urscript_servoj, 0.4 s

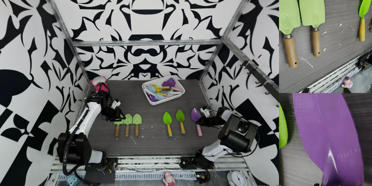R joints -36 94 51 -48 -30 -33, 259 -387 40, 29 41 -86, 0 -90 -43, 17. L joints -6 81 67 -72 40 -6, 236 176 173, -1 -63 -77, 0 -77 63, 38. Camera -120 64 884, 63 -1 -78, -1 -100 0
servoj([-0.6267, 1.6344, 0.8897, -0.8349, -0.5286, -0.5717]) # right
rq_move(211) # right
servoj([-0.0973, 1.4154, 1.1689, -1.2519, 0.6908, -0.1037]) # left
rq_move(153) # left

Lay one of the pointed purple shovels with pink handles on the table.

servoj([-0.6365, 1.6637, 0.8557, -0.8439, -0.5934, -0.5895]) # right
rq_move(255) # right
rq_move(154) # left
